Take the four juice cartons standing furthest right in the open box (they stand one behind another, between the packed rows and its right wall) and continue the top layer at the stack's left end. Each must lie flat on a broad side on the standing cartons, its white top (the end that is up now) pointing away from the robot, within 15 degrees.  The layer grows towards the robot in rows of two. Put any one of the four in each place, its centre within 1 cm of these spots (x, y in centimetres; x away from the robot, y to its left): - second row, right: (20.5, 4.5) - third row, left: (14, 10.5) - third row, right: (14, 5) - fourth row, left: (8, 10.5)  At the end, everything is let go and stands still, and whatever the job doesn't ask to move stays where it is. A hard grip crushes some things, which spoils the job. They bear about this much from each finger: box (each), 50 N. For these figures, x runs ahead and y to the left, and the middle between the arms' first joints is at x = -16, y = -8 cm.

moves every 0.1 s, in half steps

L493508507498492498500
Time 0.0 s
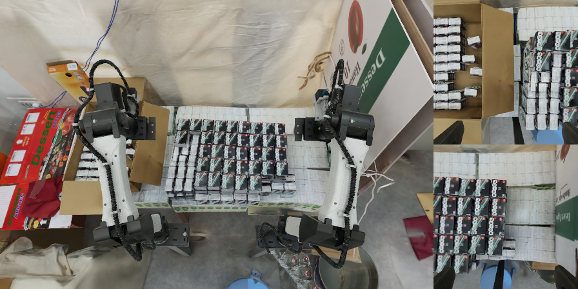C562 R570666352499588548600501500094 L434667352501588548600500498094

L488516517496486496500
L476530531493472491500
L466542546491460489500
L460546554491450487462
L455546557491444487462
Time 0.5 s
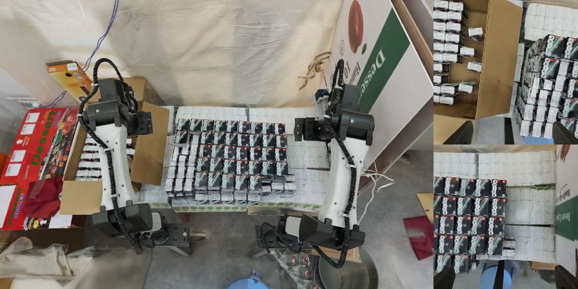C562 R570666352499588548600501500094 L431674358499591541599494515066

L451542555494442485480
L451540555493442487500
L451536555495442487500
L453530555497442488500
L451522557499442490500
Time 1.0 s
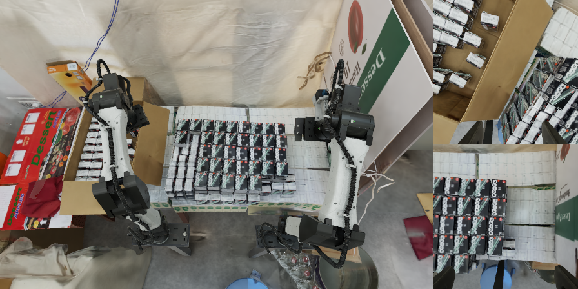C562 R570666352499588548600501500094 L424685367496595530588489547056

L449520556499440490500
L451522557499440490500
L451526555497440490500
L452528553495442489500
L452530551495442489500
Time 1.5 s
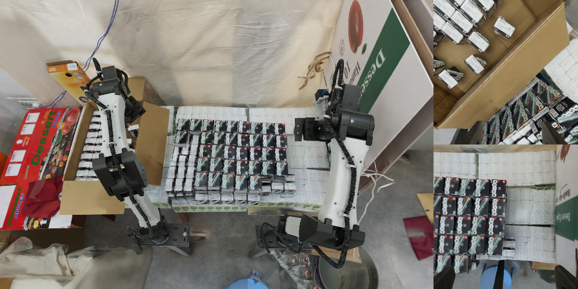C562 R570666352499588548600501500094 L417693378494597524567486573056

L452534547493442487500
L455538541491440487500
L455542537489440487500
L458548533488442484500
L458550529488442484500
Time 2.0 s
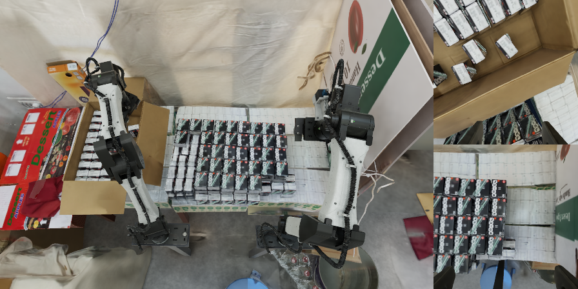C562 R570666352499588548600501500094 L409701390494598520539484591056

L461554528488442482500
L463556526490440483500
L467558526490440481500
L471556523492444481500
L476552517494450481500
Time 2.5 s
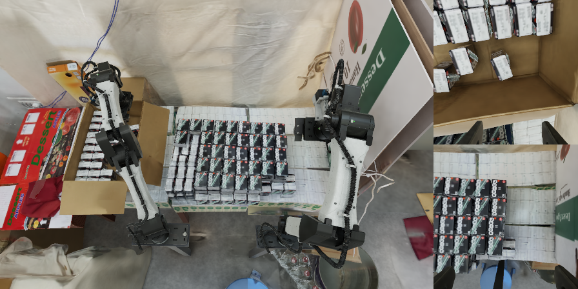C562 R570666352499588548600501500094 L401713399495599516506484599056

L483544508494458481500
L490528501494470485500
L492522503495474487500
L496522500495478487500
L496526496493478487500
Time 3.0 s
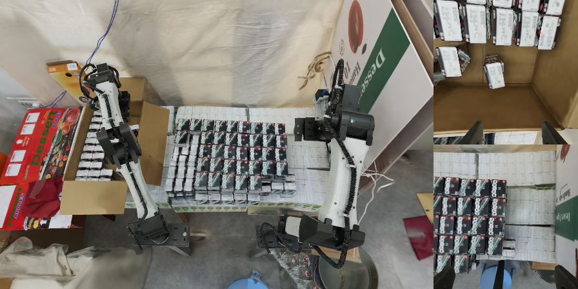C562 R570666352499588548600501500094 L399717403496599517489483598056

L495528495493480487500
L492528497493482489500
L493526495493484489500
L495524493493484489500
L497522490493484489500
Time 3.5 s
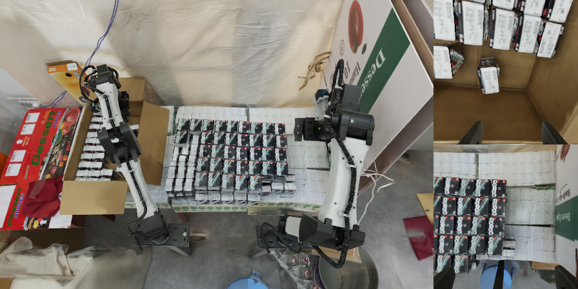C562 R570666352499588548600501500094 L397720405497598517480483597056

L499518488493488489500
L500514486493492491500
L500514486493494491500
L500514486493496491500
L500514486493496491500
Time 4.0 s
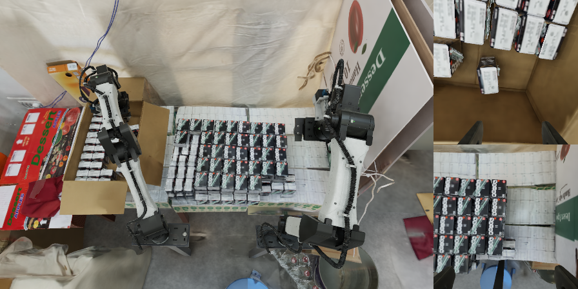C562 R570666352499588548600501500094 L397721405498599517477483596056

L502512486493496493500
L503508488495498495500
L505502495
L504498498
hold
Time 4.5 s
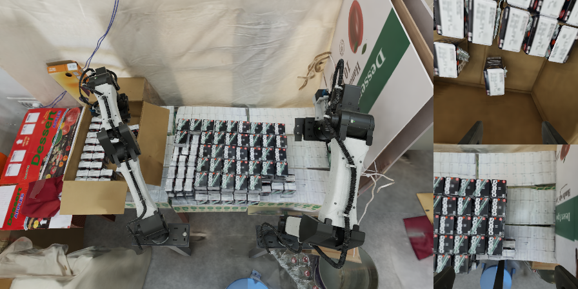C562 R570666352499588548600501500094 L397723403501599514475487596056

hold
hold
L502516496495502495500
L507536489491502491500
L512564479484504484500
L516582470480506478500
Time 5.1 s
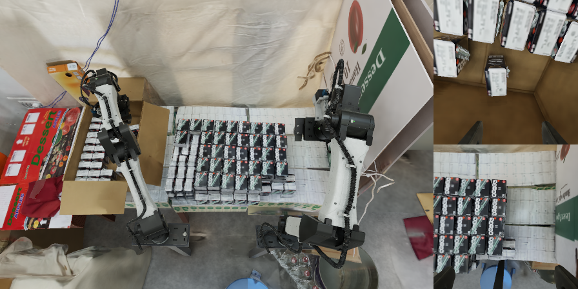C562 R570666352499588548600501500094 L398726403505599512475490596056

L511574471482506482500
L509572473482506484500
L508562481485506490500
L508548487491506493500
L505542491493504495500
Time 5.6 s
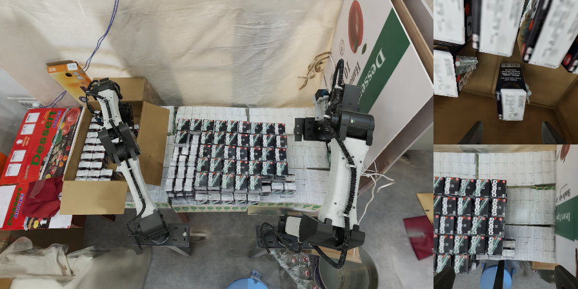C562 R570666352499588548600501500094 L399737400512599503475500597056

L505536493494504497500
L500532496
L500538498
L500542500
L500542500
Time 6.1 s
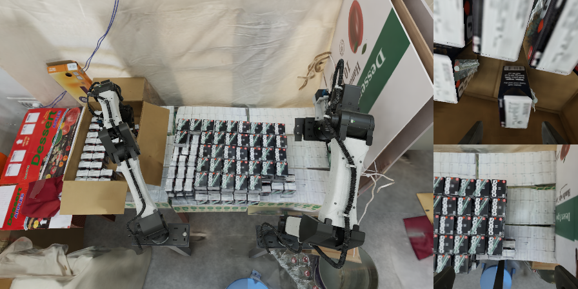C562 R570666352499588548600501500094 L399740399513599501475502597056

L500542502
L497540506
L497538506
L498532504
L498524504
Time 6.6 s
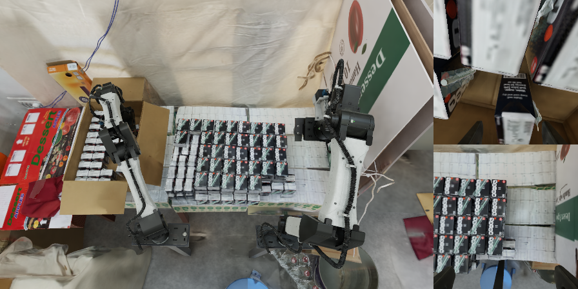C562 R570666352499588548600501500094 L399743399513599501475503597056

L500518504
L500518502
L500518502
L500518500
L500510500
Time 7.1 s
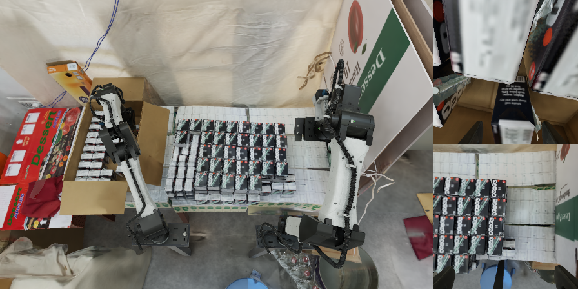C562 R570666352499588548600501500094 L399745400513599501476502597056

L500506500
L500504498
L500504498
hold
hold
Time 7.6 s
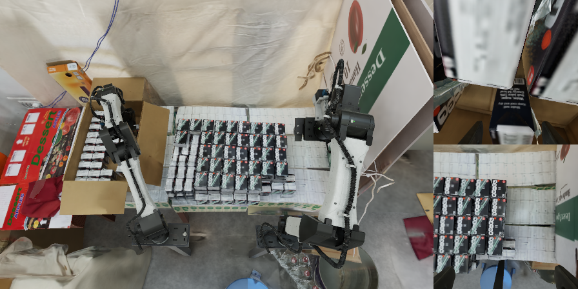C562 R570666352499588548600501500094 L399746400513599501477502597056

hold
hold
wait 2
L500498500500500500495
L500496500500500500495
L500496500500500500494
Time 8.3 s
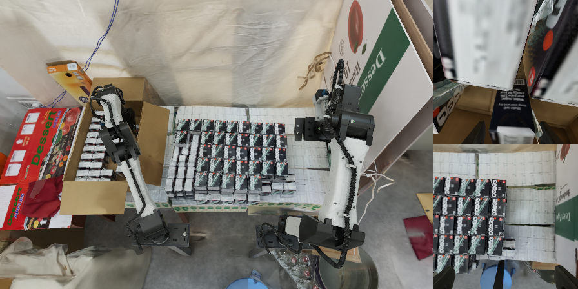C562 R570666352499588548600501500094 L399746400513599501477502597051

L500498500500500500494
L500498500500500500494
L500498500500500500494
L500498500500500500494
L500498500500500500494
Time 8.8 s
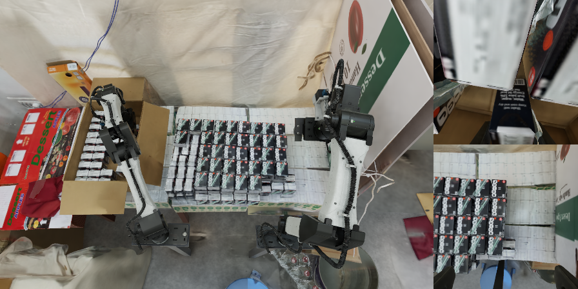C562 R570666352499588548600501500094 L399746400513599501477502597039

L500498500500500500494
L500498500500500500494
L500498500500500500494
L500498500500500500494
L500498500500500500495
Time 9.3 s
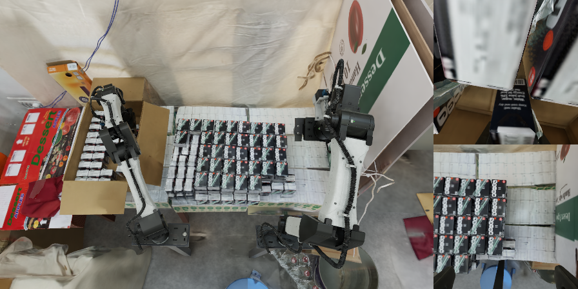C562 R570666352499588548600501500094 L399746400513599501477502597033

L500498500500500500495
R482506500506496499500 L500476498504500500507
R466512500512492497500 L498454496508500503500
R446516498521488494500 L499426492512500503500
R434506500531484492500 L497398490515500506500
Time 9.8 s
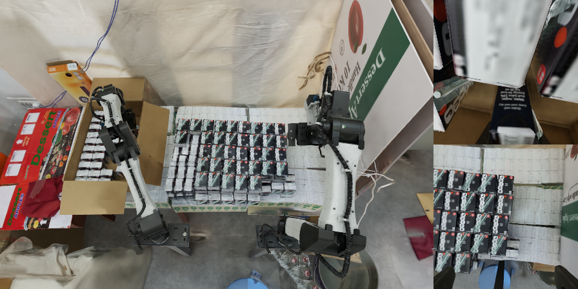C562 R564672350497588548600500506094 L400745398514599500477503597033

R435498507537486492500 L493374493521500507500
R438496513541488493500 L490356499527500509500
R441498519541490495500 L491352495527500509500
R441498521541490495500 L495360489525500507500
R443494522541490495500 L502370484522500505500
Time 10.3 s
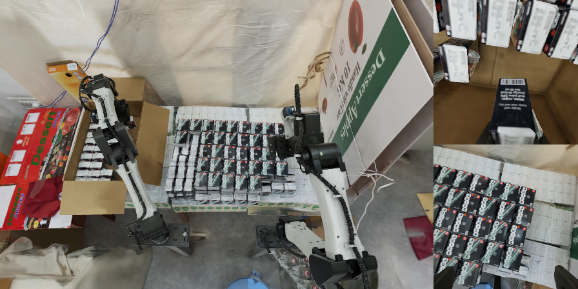C562 R550677348493579561598493520094 L398726398509599512477490597033

R441492521543490495500 L507374479520500504500
R443490520543492497500 L509376479520500502500
R443488520543492497495 L521374472520500498500
R443486522544492499495 L532372467521500494500
R445486520544492499500 L540372464521500492500
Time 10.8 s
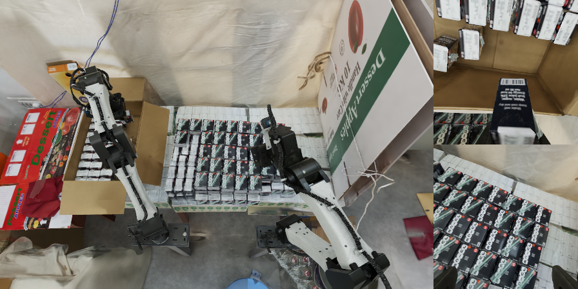C562 R537682348488568573593483531089 L400710395509598519477483596033

R445484520544492501500 L557390456516498484500
R443480520544492501500 L572410450511498475500
R443478520544492503500 L583428447507498471500
R440480517544490501500 L591438448506498468500
R440478515544490501500 L597440449506498466500
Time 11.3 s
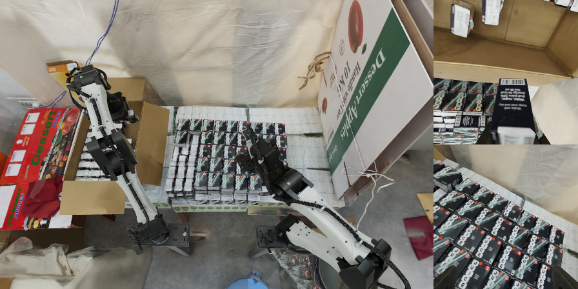C562 R525688349482555582589473538089 L410700387522595520474485596033

R440474513544488501500 L598438451508498467500
R440474513544488501500 L602436452510498465500
R438478515544486501500 L606438452510498465500
R434482512542486501500 L602438452510498465500
R432482512542486501495 L604442452508498465500
